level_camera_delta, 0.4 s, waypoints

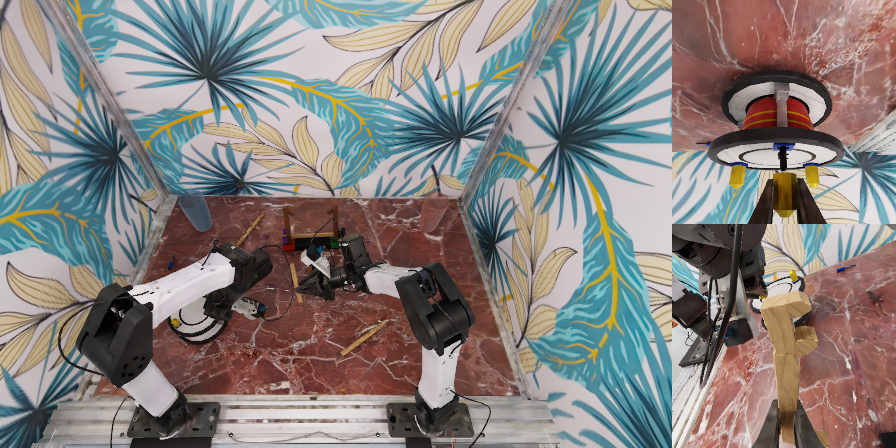R -82 791 408, -94 30 -15, -4 36 93, 11. L -307 789 347, -55 84 3, -7 -2 -100, 16. Camera 911, 2 78 63, 100 -2 0

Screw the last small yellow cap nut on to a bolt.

R500499500500500500489 L500505499501500499484
